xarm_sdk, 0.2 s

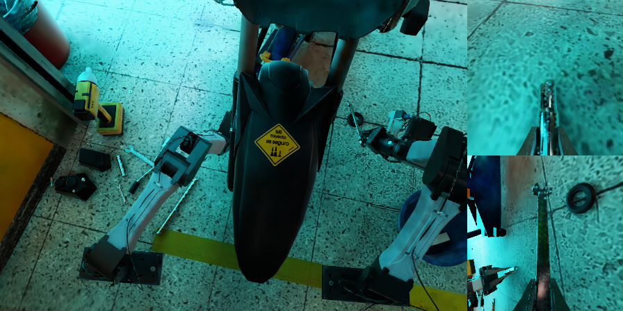R 451 -369 142, 54 44 -72, -27 -72 -64, 15. L 439 -50 16, 10 -77 -63, -99 -12 -1, 21. Camera 57 -8 1165, 28 5 -96, 7 -100 -3
right.set_servo_cartesian([451.4, -369.4, 141.8, -138.4, -15.6, -33.8])
right.set_gripper_position(137)
left.set_servo_cartesian([439.3, -50.0, 15.7, -179.2, -51.1, -83.9])
left.set_gripper_position(198)

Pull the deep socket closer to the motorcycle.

right.set_servo_cartesian([451.1, -382.8, 138.6, -144.9, -27.5, -21.7])
right.set_gripper_position(0)
left.set_servo_cartesian([433.0, -56.2, 19.4, -181.6, -53.0, -83.5])
left.set_gripper_position(0)
